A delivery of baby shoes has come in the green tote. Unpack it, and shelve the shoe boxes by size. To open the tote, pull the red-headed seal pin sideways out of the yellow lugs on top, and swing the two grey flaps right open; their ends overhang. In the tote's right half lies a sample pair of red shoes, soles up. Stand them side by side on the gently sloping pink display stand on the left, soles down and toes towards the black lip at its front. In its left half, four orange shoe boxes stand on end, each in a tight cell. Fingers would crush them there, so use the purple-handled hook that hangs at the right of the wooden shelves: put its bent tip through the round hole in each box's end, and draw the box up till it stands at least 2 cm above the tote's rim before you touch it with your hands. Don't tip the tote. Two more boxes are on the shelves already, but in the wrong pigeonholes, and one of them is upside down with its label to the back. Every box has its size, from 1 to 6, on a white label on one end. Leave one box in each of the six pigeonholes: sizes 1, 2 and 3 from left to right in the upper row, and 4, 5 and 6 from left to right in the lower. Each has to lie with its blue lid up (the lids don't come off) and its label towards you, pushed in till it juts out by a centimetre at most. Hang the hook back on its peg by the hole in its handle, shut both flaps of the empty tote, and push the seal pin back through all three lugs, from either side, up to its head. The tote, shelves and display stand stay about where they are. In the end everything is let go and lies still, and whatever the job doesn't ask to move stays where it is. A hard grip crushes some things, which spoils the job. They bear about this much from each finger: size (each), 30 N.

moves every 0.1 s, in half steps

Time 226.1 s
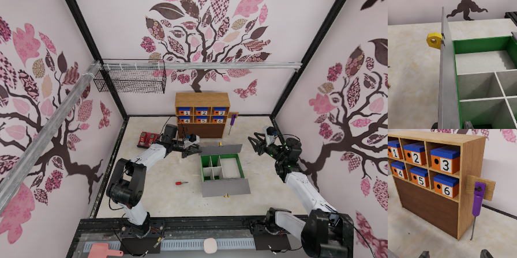C550 R578660371444514582583499556043 L514679362594534504502507400020

L504504449598524507500
L505510453600524506500
L502518461602524504507
L499526468602524502507
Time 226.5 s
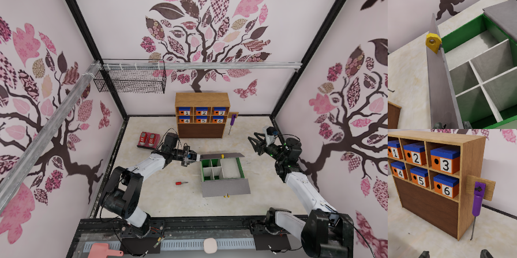C550 R578660371444514582583499556043 L515684350594534503484551415019

L493534483595522501512
L489534494589520502508
L492528499571516501507
L494526499551512502500
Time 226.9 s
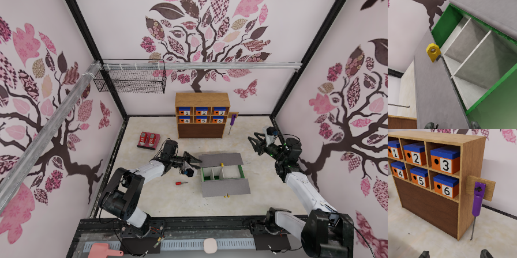C550 R578660371444514582583499556043 L514690345594534504475577442031

L480516501531506501505
L462512500514502502500
L447510486506496501506
L442508469500492502500
